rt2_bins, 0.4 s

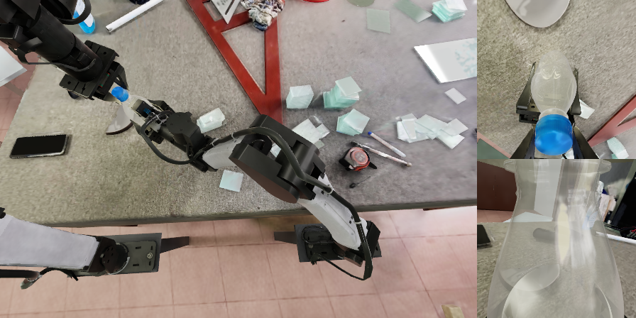R 382 243 95, 60 80 2, 79 -59 19, 67. L 353 238 209, 20 -7 -98, 88 -43 21, 32. Camera 45 -8 557, 36 -4 -93, -5 -100 2

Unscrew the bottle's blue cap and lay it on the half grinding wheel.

0 127 129 128 129 128 130 100 126 128 141 111 139 241 255
